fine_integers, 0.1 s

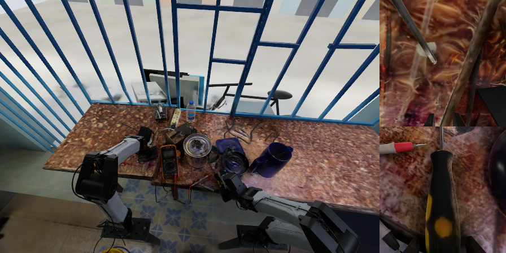R 207 -159 13, 45 21 -87, 44 -90 1, 48. L 340 247 56, 19 -17 -97, 25 -95 21, 20. Camera -83 30 858, 65 2 -76, 6 -100 2
20670,-15897,1286,-28597,-6675,-7566,4808,33964,24722,5558,29082,3952,2509,1997

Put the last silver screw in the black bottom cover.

20766,-15781,1010,-28541,-6845,-7547,4831,34245,24812,4258,29112,4024,1863,2104
